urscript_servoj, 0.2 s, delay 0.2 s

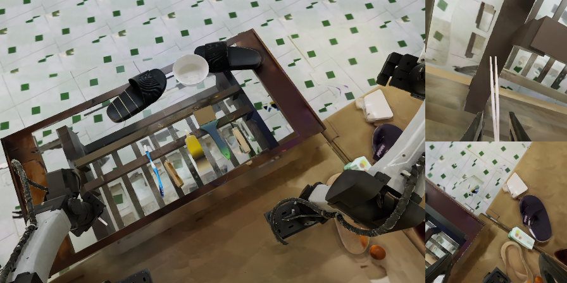R joints -60 78 98 -83 -6 -11, 156 -518 317, 32 -33 -89, -74 -67 -1, 93. L joints -4 85 38 -35 -3 -33, 237 273 15, 13 5 -99, 48 -87 2, 28. Camera 11 -1 860, 32 -14 -94, -40 -92 0
servoj([-1.0493, 1.3658, 1.7186, -1.4561, -0.1096, -0.1888]) # right
rq_move(0) # right
servoj([-0.0665, 1.4916, 0.6566, -0.6158, -0.0552, -0.5727]) # left
rq_move(178) # left

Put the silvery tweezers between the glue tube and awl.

servoj([-0.0772, 1.5170, 0.6557, -0.6005, -0.0759, -0.5897]) # left
rq_move(179) # left
